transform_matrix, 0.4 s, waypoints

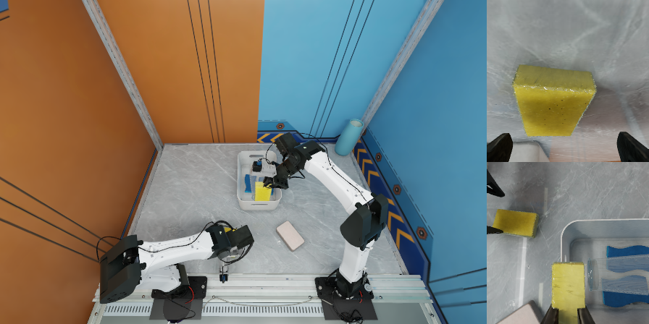R 317 -20 213, -3 57 -82, 100 1 -3, 14. L 141 139 57, 35 5 -93, -4 100 4, 92. Camera -113 56 881, 64 1 -77, 1 -100 -1
right matrix: 0.005 1.000 -0.030 0.317 0.821 0.013 0.571 -0.020 0.571 -0.027 -0.821 0.213; gripper: 0.014
left matrix: -0.935 -0.038 0.354 0.141 -0.020 0.998 0.053 0.139 -0.355 0.042 -0.934 0.057; gripper: 0.092

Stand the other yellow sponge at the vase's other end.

right matrix: -0.011 1.000 -0.008 0.327 0.807 0.014 0.590 -0.013 0.590 0.000 -0.807 0.153; gripper: 0.012
left matrix: -0.945 -0.054 0.323 0.124 -0.046 0.998 0.033 0.132 -0.325 0.017 -0.946 0.016
